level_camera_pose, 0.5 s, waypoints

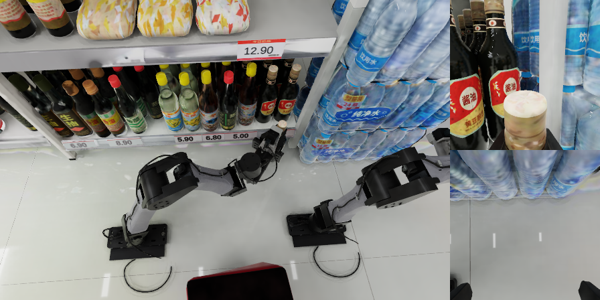R 593 699 311, -4 89 46, 100 2 5, 92. L 178 689 441, 55 -16 82, 83 2 -56, 28. Camera 787, 0 88 47, 100 0 0
R648675328496589546600502505092 L545672360555484582583502444028

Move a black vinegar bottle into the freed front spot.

L546679358559486580581501441000
